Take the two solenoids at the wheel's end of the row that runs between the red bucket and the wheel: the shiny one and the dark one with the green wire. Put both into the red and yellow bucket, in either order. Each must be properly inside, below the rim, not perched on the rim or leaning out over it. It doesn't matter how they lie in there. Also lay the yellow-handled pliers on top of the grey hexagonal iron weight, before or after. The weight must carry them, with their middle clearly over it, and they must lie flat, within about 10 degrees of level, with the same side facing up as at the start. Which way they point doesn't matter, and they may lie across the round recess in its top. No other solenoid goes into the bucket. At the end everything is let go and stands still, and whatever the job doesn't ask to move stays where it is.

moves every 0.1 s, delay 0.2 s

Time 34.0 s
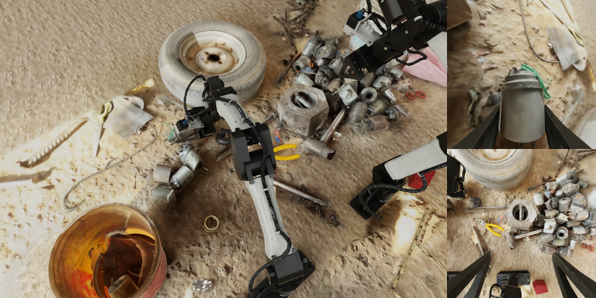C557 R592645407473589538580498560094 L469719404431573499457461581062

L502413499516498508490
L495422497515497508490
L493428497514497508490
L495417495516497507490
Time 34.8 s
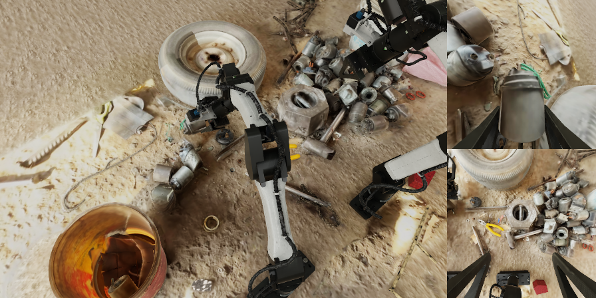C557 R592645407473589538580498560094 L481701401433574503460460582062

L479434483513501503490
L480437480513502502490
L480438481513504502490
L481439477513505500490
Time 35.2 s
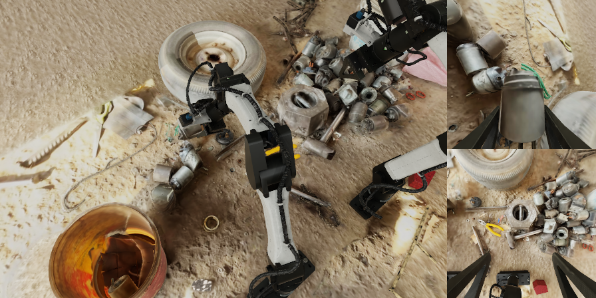C557 R592645407473589538580498560094 L478693390437578503457463582062

L482442486513504502490
L480440486514504503490
L482441483513505502490
L482442477513506500490
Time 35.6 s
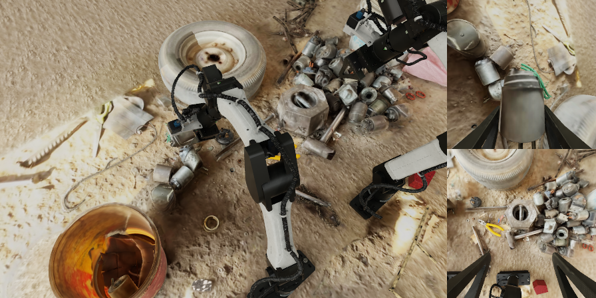C557 R592645407473589538580498560094 L474687380442582504457465583062

L483444484513504502490
L483443481512504502490
L485444479511506501490
L486444475511507499490
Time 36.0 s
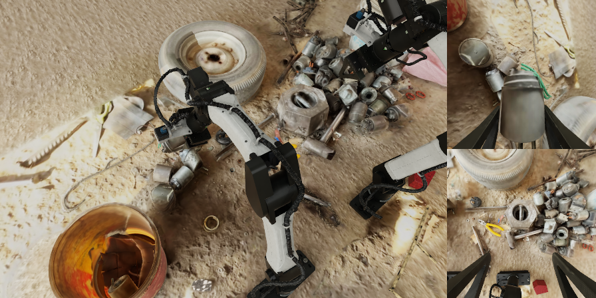C557 R592645407473589538580498560094 L470682372447584507457466584062

L487448481511505501490
L486446479511505502490
L487444480512507502490
L486440478513508501490
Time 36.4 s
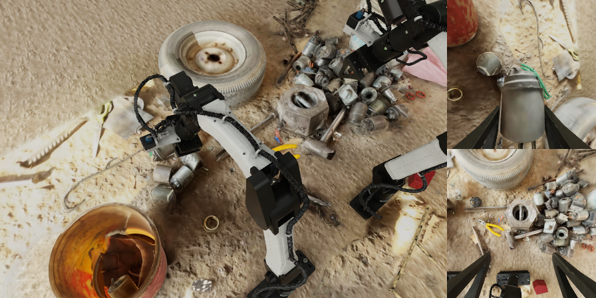C557 R592645407473589538580498560094 L466677362453588508456469585062

L486440484514506503490
L485436483514506505490
L486436483515508504490
L486436479515509503490
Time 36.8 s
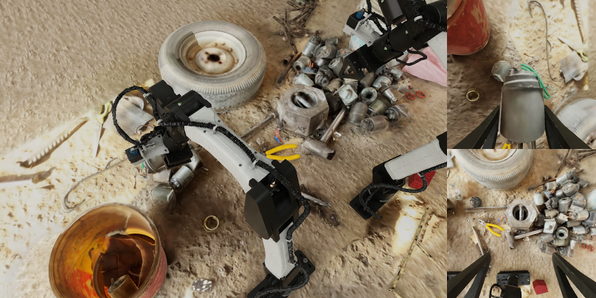C557 R592645407473589538580498560094 L462673350461592507456475586062

L488441484514507505490
L488444482512507506490
L490448481511509505490
L488446477512510505490
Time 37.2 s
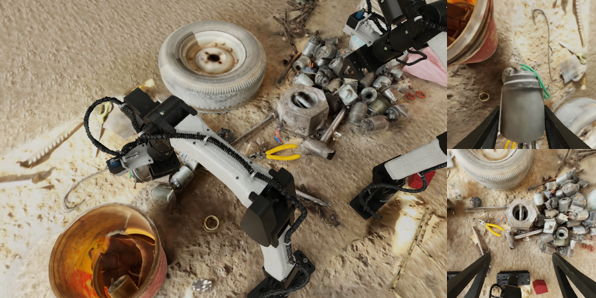C557 R592645407473589538580498560094 L458667340467594509456476586062

L488452484511508507490
L486458481508507509490
L487463482506508509490
L484462477505508511490
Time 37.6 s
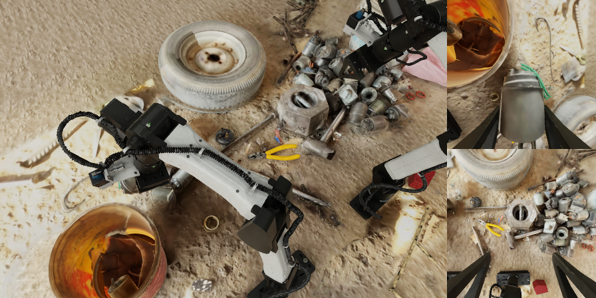C557 R592645407473589538580498560094 L455660329469595511458476588062

L483461484506507512490
L481463481505506513490
L481463479504507514490
L478464474503507515490
